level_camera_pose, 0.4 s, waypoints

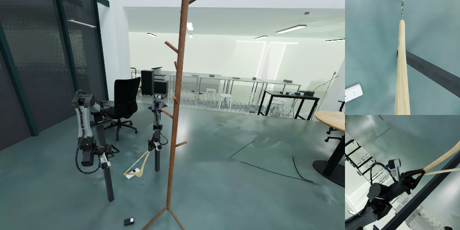R -362 651 833, 68 54 50, -68 72 16, 61. L -173 857 1165, -37 84 -40, -61 -54 -58, 12. Camera 1417, 2 38 92, 100 -5 0
R410663458568554550432572516061 L457714541463584460439446442012

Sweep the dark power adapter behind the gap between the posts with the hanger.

R410675468579536549443571541060 L467707541455574451460433437000
